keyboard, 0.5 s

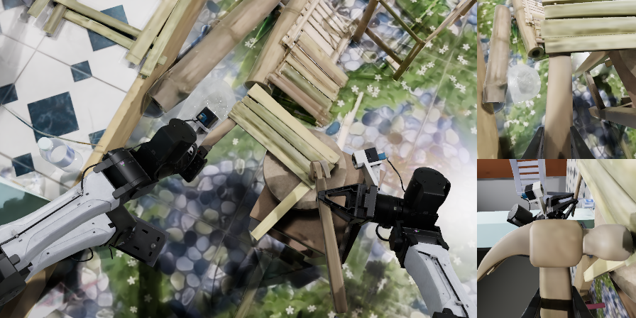R 165 885 141, -98 4 21, 3 100 -3, 27. L -77 948 263, 45 77 45, 70 0 -71, 27. Camera 1363, 0 97 24, 100 0 0

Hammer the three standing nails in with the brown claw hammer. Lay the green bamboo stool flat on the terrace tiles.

R> a2 r26 w1 k1 e2 l1 x27 L> x27
